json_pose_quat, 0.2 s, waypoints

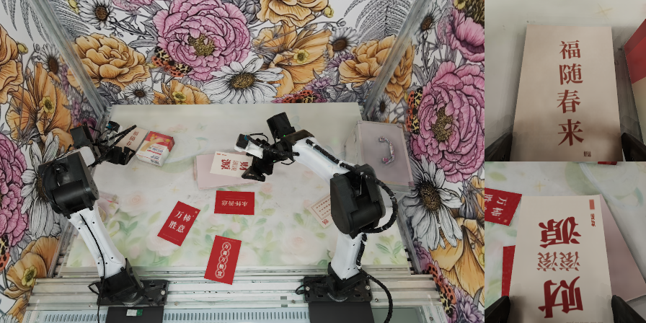R 370 -45 139, 11 68 -72, 98 -21 -5, 90. L 524 441 24, 65 -26 -71, -36 -93 2, 89. Camera -150 -13 966, 54 -1 -84, -2 -100 0
{"right": {"position": [0.370, -0.045, 0.139], "rotation": [0.251, -0.727, -0.576, -0.277], "gripper": 0.090}, "left": {"position": [0.524, 0.441, 0.024], "rotation": [0.075, 0.911, -0.164, 0.371], "gripper": 0.089}}

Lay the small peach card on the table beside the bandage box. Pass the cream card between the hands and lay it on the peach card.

{"right": {"gripper": 0.086}, "left": {"rotation": [0.076, 0.911, -0.165, 0.370], "gripper": 0.087}}
